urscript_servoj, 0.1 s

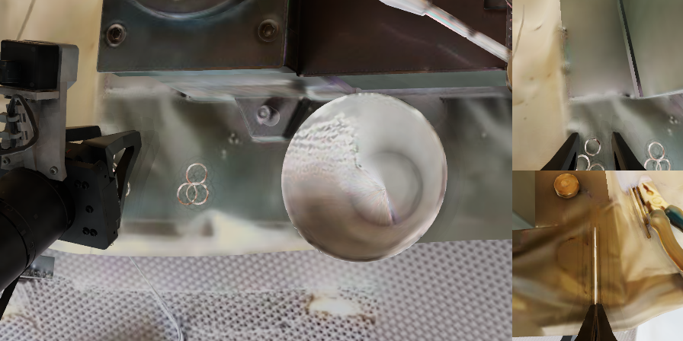R joints -48 74 21 -8 -22 -37, 223 -371 22, 58 -7 -81, -10 -100 1, 1. L joints 1 72 19 0 6 8, 279 222 31, 60 -9 -79, -16 -99 -1, 33. Camera 151 -200 722, 14 39 -91, 6 -92 -39
servoj([-0.8340, 1.2995, 0.3740, -0.1398, -0.3837, -0.6459]) # right
rq_move(251) # right
servoj([0.0113, 1.2484, 0.3364, 0.0019, 0.1090, 0.1335]) # left
rq_move(165) # left

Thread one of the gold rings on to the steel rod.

servoj([-0.8365, 1.2940, 0.3725, -0.1458, -0.3658, -0.6416]) # right
rq_move(255) # right
servoj([0.0117, 1.2567, 0.3350, -0.0030, 0.1031, 0.1321]) # left
rq_move(166) # left
